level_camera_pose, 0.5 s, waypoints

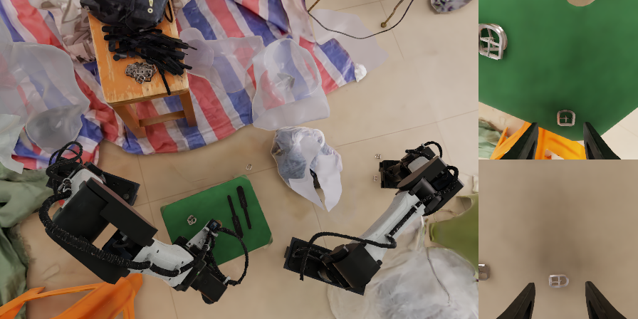R 658 1208 184, 6 100 0, -3 0 -100, 50. L -55 936 -75, -3 100 2, 79 4 -61, 45. Camera 1239, 9 98 20, 100 -9 0
R664802296506600500497500400050 L486734231497600502579504439045

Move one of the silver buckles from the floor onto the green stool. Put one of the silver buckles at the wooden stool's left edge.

R662805297505600499499499400049 L487736230500600501578501438045
